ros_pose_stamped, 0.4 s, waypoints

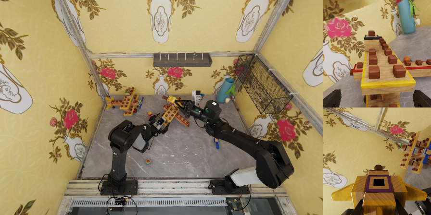R 351 -21 334, 53 85 4, 35 -18 -92, 30. L 393 55 127, 78 -63 -1, -58 -71 -40, 88. Camera -141 58 882, 65 1 -76, 0 -100 -2
right_pose: {position: {x: 0.3512, y: -0.0213, z: 0.3336}, orientation: {x: -0.692, y: 0.056, z: -0.332, w: 0.639}}
right_gripper: {position: 0.0305}
left_pose: {position: {x: 0.3927, y: 0.0550, z: 0.1265}, orientation: {x: 0.607, y: -0.370, z: 0.697, w: 0.095}}
left_gripper: {position: 0.0884}

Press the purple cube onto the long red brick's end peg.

right_pose: {position: {x: 0.3511, y: -0.0214, z: 0.3345}, orientation: {x: -0.691, y: 0.060, z: -0.335, w: 0.638}}
right_gripper: {position: 0.0000}
left_pose: {position: {x: 0.3915, y: 0.0538, z: 0.1302}, orientation: {x: 0.602, y: -0.371, z: 0.700, w: 0.101}}
